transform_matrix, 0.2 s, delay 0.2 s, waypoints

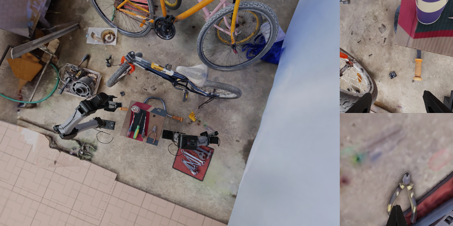R 42 -627 105, 9 -24 -97, -82 -57 6, 0. L 194 155 374, 32 -36 -88, -95 -13 -29, 72. Camera 99 -269 1445, 8 1 -100, 17 -99 1
right matrix: 0.562 -0.822 0.093 0.042 -0.788 -0.567 -0.241 -0.627 0.251 0.062 -0.966 0.105; gripper: 0.000
left matrix: 0.010 -0.948 0.318 0.194 -0.924 -0.130 -0.359 0.155 0.381 -0.290 -0.878 0.374; gripper: 0.072

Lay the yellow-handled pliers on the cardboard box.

right matrix: 0.516 -0.852 0.086 0.034 -0.816 -0.520 -0.253 -0.632 0.260 0.060 -0.964 0.101
left matrix: 0.012 -0.950 0.312 0.194 -0.923 -0.130 -0.362 0.155 0.385 -0.283 -0.878 0.374; gripper: 0.073
